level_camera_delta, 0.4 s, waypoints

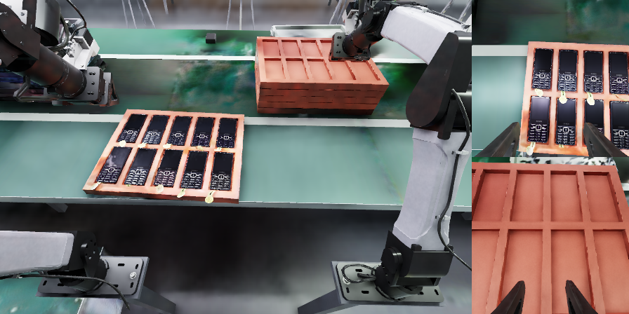R 325 357 695, 1 70 72, 100 0 -2, 44. L -306 321 422, 1 83 55, 100 0 -1, 65. Camera 544, 0 78 62, 100 0 0

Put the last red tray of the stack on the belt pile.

R501479482504500500501 L500500500500500500501
